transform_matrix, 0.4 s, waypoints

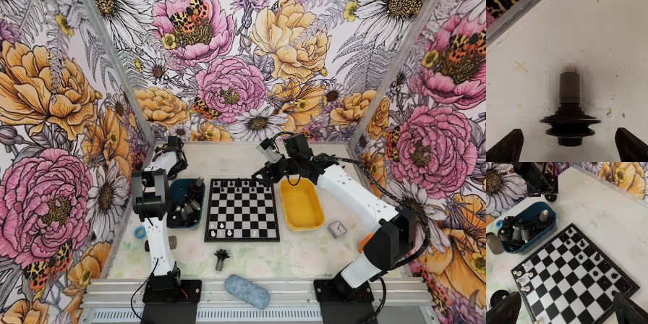R 352 -14 260, 36 68 -64, 78 -59 -20, 92. L 499 405 55, 29 36 -88, 76 -65 -1, 88. Camera -129 61 887, 64 -1 -77, 0 -100 1
right matrix: 0.515 0.780 0.356 0.352 0.426 -0.593 0.683 -0.014 0.744 -0.200 -0.637 0.260; gripper: 0.092
left matrix: 0.581 0.759 0.295 0.499 0.667 -0.651 0.362 0.405 0.467 -0.014 -0.884 0.055; gripper: 0.088

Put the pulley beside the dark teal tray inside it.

right matrix: 0.514 0.780 0.355 0.352 0.427 -0.593 0.683 -0.014 0.744 -0.199 -0.638 0.260
left matrix: 0.583 0.754 0.301 0.508 0.668 -0.657 0.349 0.413 0.461 -0.002 -0.887 0.028
